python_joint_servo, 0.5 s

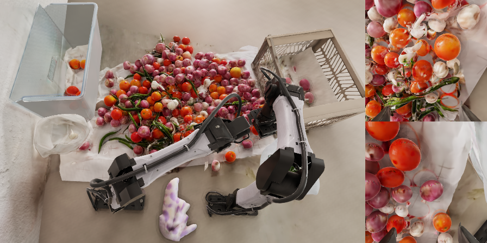R joints -13 104 88 -83 5 57, 289 -310 127, -16 -5 -99, -92 -35 17, 61. L joints -60 114 109 -78 -17 7, 243 -94 162, 32 6 -95, -87 -38 -31, 67. Camera 53 -13 837, 34 0 -94, 4 -100 1
right.servo_j([-0.220, 1.807, 1.531, -1.447, 0.091, 0.993])
right.gripper.move(0.061)
left.servo_j([-1.053, 1.996, 1.895, -1.368, -0.296, 0.130])
left.gripper.move(0.067)

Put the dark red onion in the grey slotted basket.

right.servo_j([-0.229, 1.799, 1.432, -1.397, 0.076, 1.008])
right.gripper.move(0.062)
left.servo_j([-1.122, 2.081, 1.837, -1.239, -0.290, 0.247])
